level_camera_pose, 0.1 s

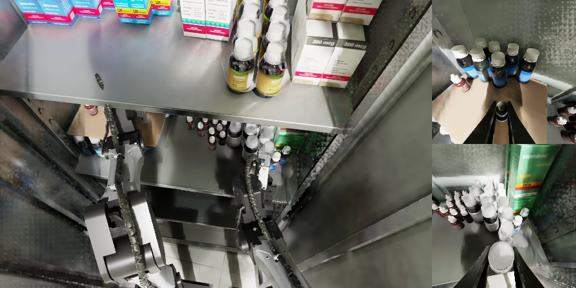R 120 716 322, 25 46 85, 96 0 -28, 36. L -265 647 509, -27 44 85, 95 1 30, 18. Camera 843, 0 87 50, 100 0 0
R530679330525546585596500472036 L434662377473544585595501530018

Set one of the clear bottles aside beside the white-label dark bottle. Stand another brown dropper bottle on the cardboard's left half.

R519679338507546588600502492029 L419661381460544580589500545011
